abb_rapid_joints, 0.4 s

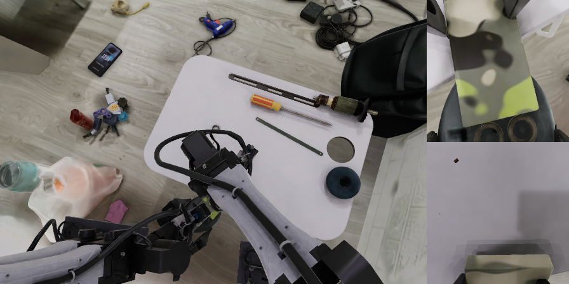R joints 44 95 50 -48 -1 76, 175 -55 22, -5 -1 -100, -54 -84 4, 46. L joints -81 73 10 7 -21 -27, 99 4 4, 45 -47 -76, -73 -68 -1, 86. Camera 141 -76 667, 23 9 -97, 12 -99 -6
T_ROB_R: MoveAbsJ [43.9,94.6,49.9,-48.1,-1.2,76.2], vmax, fine, tool0;
T_ROB_R: g_MoveTo 46.5;
T_ROB_L: MoveAbsJ [-81.0,72.8,10.1,7.3,-21.5,-26.9], vmax, fine, tool0;
T_ROB_L: g_MoveTo 85.6;

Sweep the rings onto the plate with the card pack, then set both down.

T_ROB_R: MoveAbsJ [40.0,94.0,56.0,-53.7,-0.6,73.4], vmax, fine, tool0;
T_ROB_R: g_MoveTo 2.4;
T_ROB_L: g_MoveTo 44.8;
